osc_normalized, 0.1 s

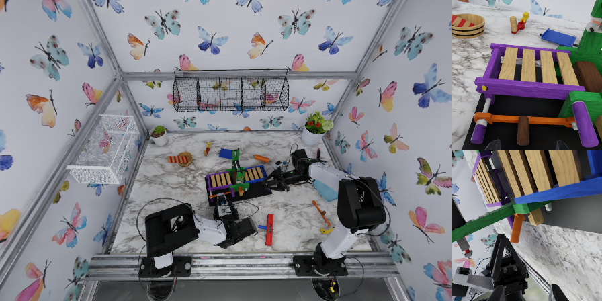R 306 -119 114, -1 86 -51, -26 -49 -83, 34. L 243 78 74, 94 17 -29, 21 -97 12, 41. Camera -117 68 881, 63 0 -78, -1 -100 0

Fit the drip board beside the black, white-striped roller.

[0.000, 0.000, 0.000, 0.000, 0.000, 0.000, 0.27, 0.093, 0.043, 0.035, -0.004, 0.040, 0.020, -0.75]
